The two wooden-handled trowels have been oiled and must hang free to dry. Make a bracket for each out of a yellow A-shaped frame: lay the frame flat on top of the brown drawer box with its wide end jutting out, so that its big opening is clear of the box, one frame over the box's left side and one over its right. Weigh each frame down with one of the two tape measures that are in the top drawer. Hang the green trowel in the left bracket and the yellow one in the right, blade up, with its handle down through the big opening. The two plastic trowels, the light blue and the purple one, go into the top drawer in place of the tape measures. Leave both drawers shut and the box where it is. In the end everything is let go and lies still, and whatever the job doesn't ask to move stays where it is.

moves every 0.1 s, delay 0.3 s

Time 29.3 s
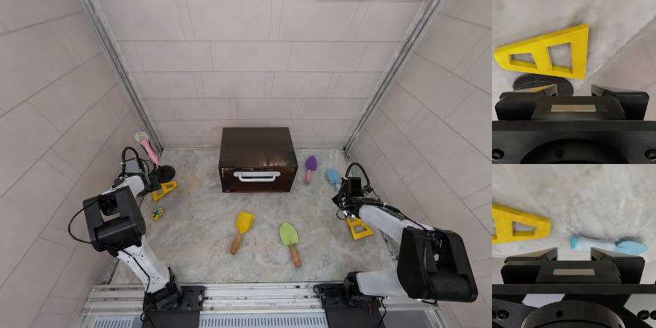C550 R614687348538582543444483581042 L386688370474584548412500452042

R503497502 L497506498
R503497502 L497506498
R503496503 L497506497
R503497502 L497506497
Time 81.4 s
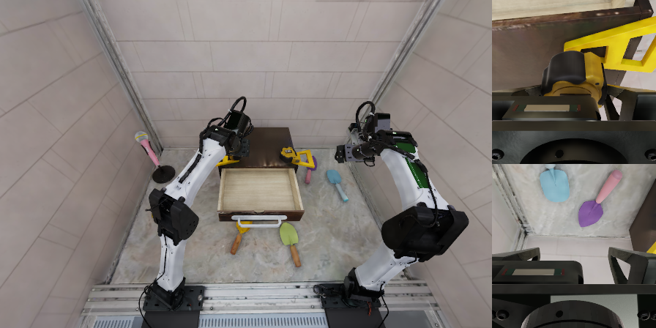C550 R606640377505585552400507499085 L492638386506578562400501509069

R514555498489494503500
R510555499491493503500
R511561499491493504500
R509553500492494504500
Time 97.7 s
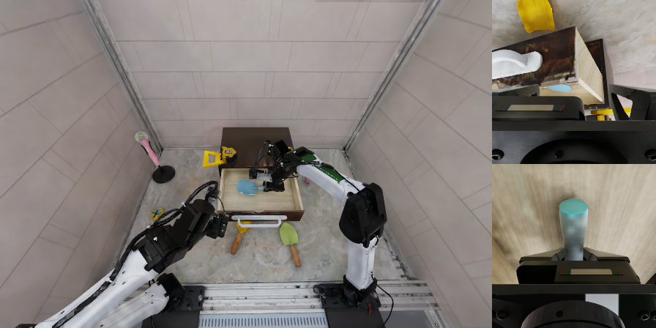C550 R521670356458591507501508400023 L476652319526567570407499536085

L501509491504499497500
L500507493504499498500
L499504496504499498500
L499504497503499498500
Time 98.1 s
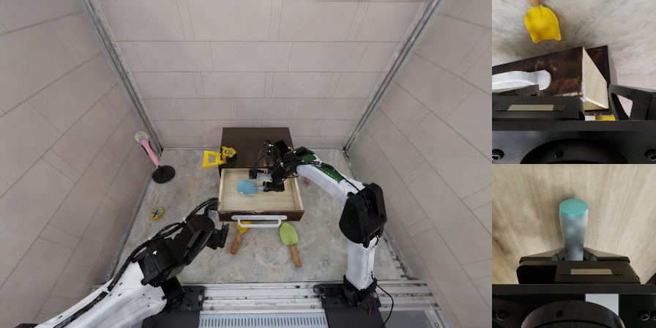C550 R521670356458591507501508400023 L476657314529563572407500538085

L499505496503499498500
L500505494503500498500
L500506494503500499500
L499504496
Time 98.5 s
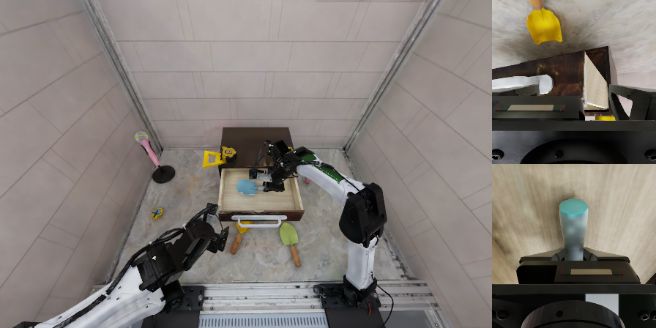C550 R521670356458591507501508400023 L476658312530561573407500538085

L499502498
L498501499
hold
hold
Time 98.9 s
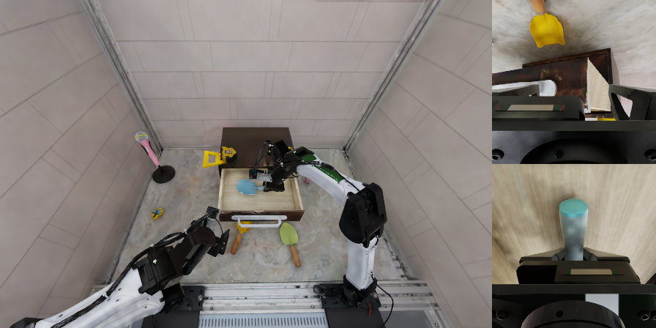C550 R521670356458591507501508400023 L477660311531561573408500538085

hold
hold
hold
hold
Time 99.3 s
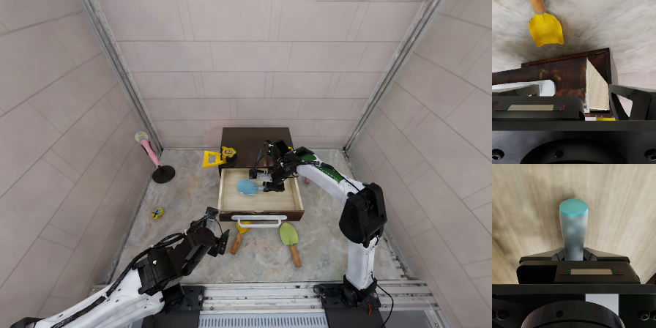C550 R521670356458591507501508400023 L476660311530560574407500538085

hold
hold
R500501500500500500525
R500500500500500500525
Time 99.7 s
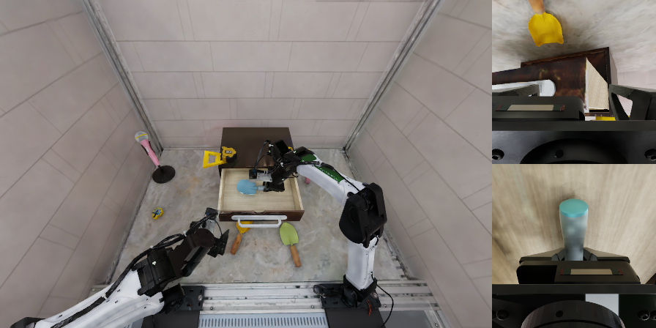C550 R521670356458591507501508400023 L476660311530559575407500537085

R500500500500500500522
hold
hold
hold
hold
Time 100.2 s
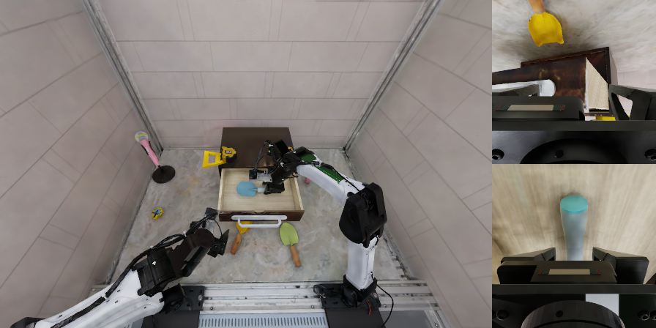C550 R521670356458591507501508400047 L476660311530559575407500537085

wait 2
R500489500
R500479500500501500500
R499463498501502501500
R499451498502503501500
R502441492504505503500
R504432486505507505500
R516437487504514505500
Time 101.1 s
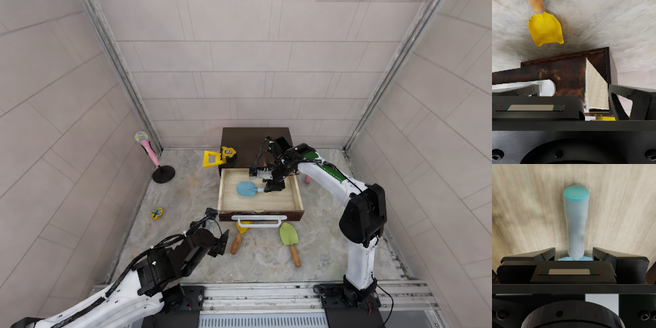C550 R520662356457590508501510400047 L476660311530559575407500537085

R526442494504519506500
R536459503501524505500
R543475512498527504500
R534490512497521502500
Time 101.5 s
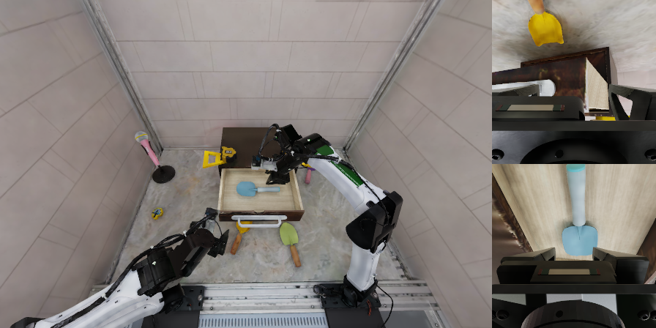C550 R523644353454587518491515402047 L476660311530559575407500537085

R533496511496521501500
R533494510496521502500
R527491507498517502500
R533486510499520503500
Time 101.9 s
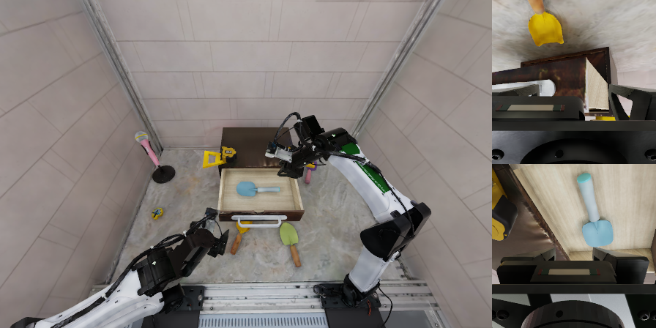C550 R535637358456586527468514406047 L476660311530559575407500537085

R536485511499522504500
R529489508499518503500
R532489510499519503500
R534488510499521504500
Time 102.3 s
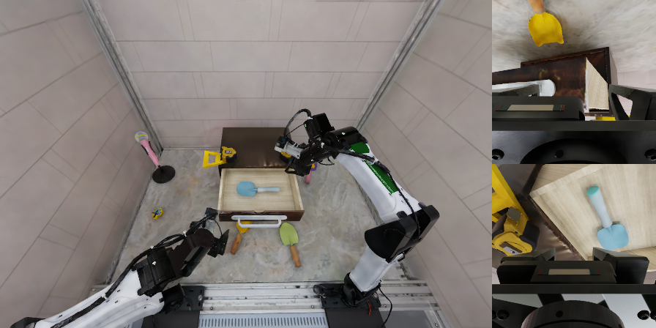C550 R542635360459585532453511412047 L476660311530559575407500537085

R527490508499517503500
R533487510500520504500
R535484511501521504500
R528484509501517504500
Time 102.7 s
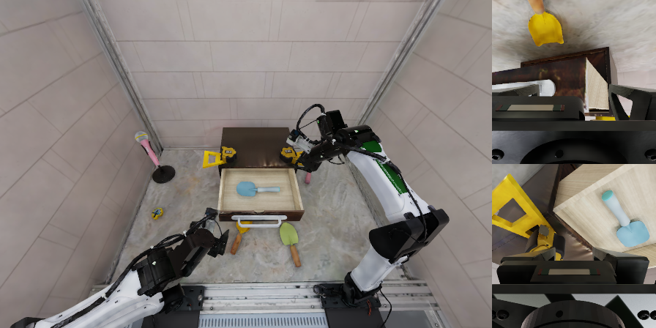C550 R552633364464585538437508422047 L476660311530559575407500537085

R533485512501520504500
R534485515502521505500
R526487513502517504500
R530494517501519503500
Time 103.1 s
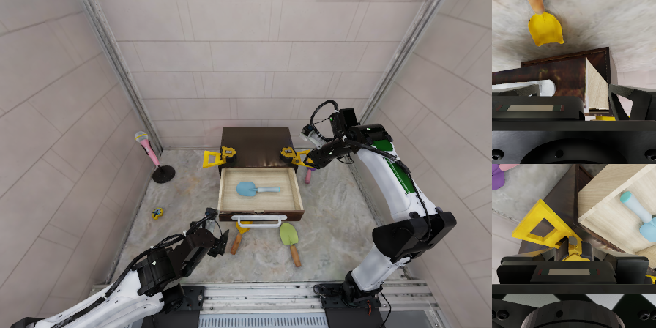C550 R562632367469585542424504435047 L476660311530559575407500537085

R530500520500520504500
R525502519500517503500
R527511525498518503500
R526520529497518503500
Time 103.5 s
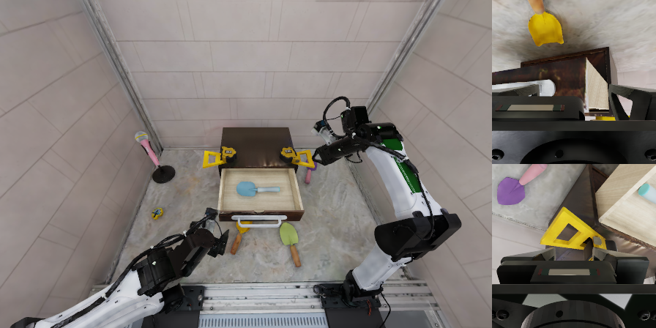C550 R572631369474585546413500452047 L476660311530559575407500537085

R525523530497517503500
R526527530497517503500
R524529530496517502500
R524534531495517502500
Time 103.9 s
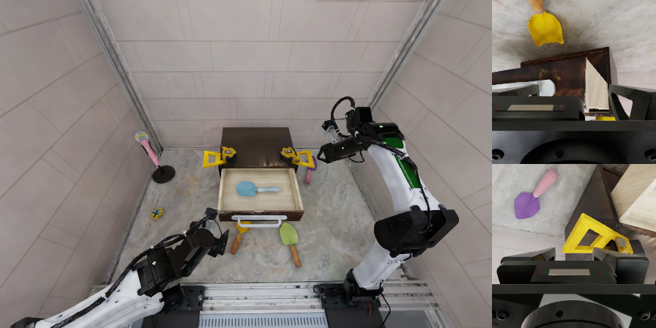C550 R579635373479586545406495465047 L476660311530559575407500537085

R518528525496513502500
R519526526497513502500
R519523527499514501500
R522528530498515501500
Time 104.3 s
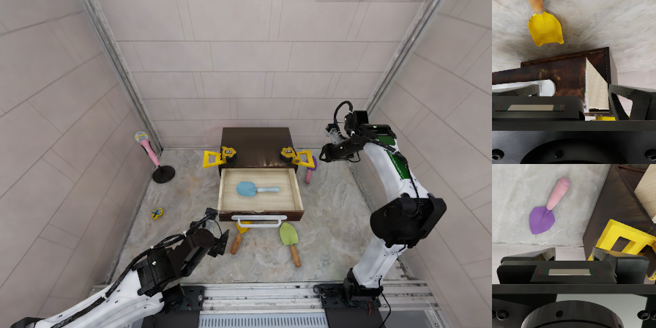C550 R585645379483589541402491480047 L476660311530559575407500537085

R519524526498513501500
R519526526498513501500
R520527527498514501500
R522531530497516501500
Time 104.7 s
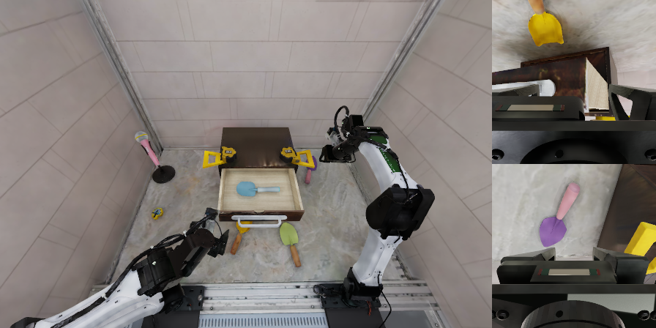C550 R590654384486592538401488492047 L476660311530559575407500537085

R518525524498513500500
R510530519496514500500
R503531514496515500500
R500528515497514500500
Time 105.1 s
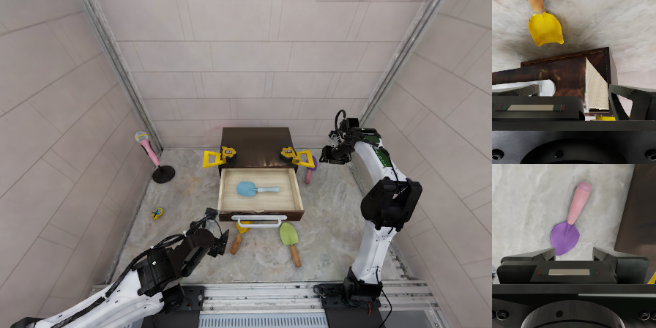C550 R594663390489593534401487505047 L476660311530559575407500537085

R496529512497513500500
R490527509497511499500
R488524507497510499500
R489524506497509499500
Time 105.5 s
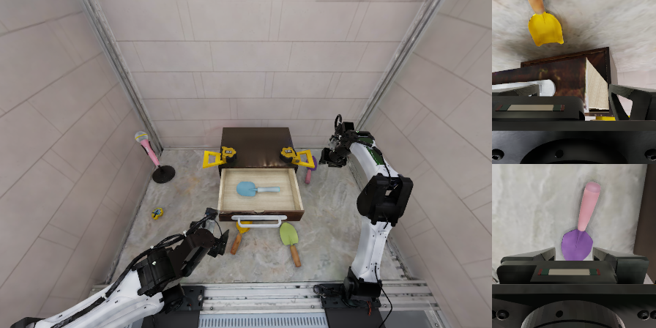C550 R597672392493595529403486520047 L476660311530559575407500537085

R492525504497508499500
R497522504497506499500
R497520504497505499500
R496519505498505499500
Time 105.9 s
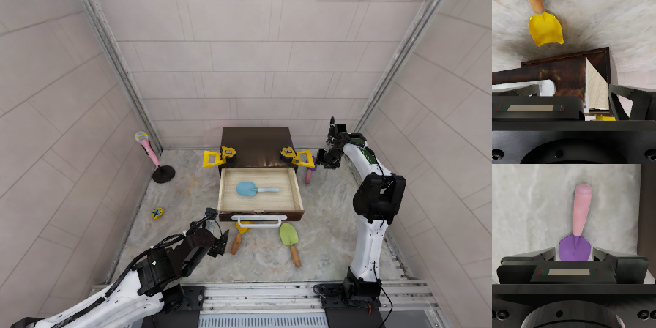C550 R593675393494596528405486527047 L476660311530559575407500537085

R495518504498504499500
R493518504498504499500
R494519503498504498500
R496519503498503498500
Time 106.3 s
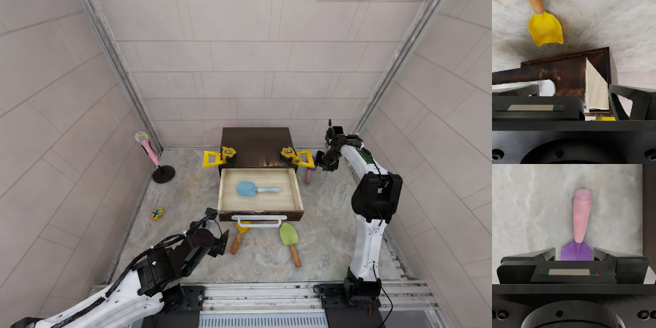C550 R592678392495596526406486532047 L476660311530559575407500538085

R498517503498502498500
R500515504
R500514503
R500513504
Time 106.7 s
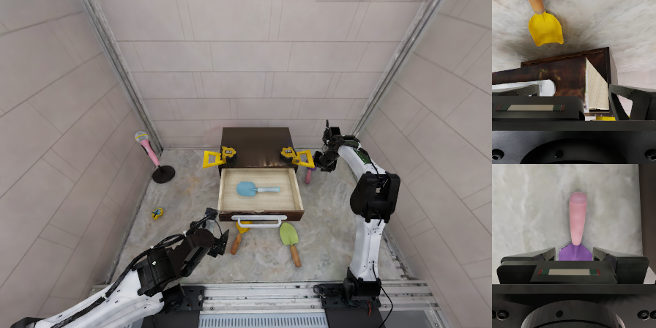C550 R590679392495597526407486534047 L476660311530559575407500538085

R499511503
R499507502
hold
R500498501
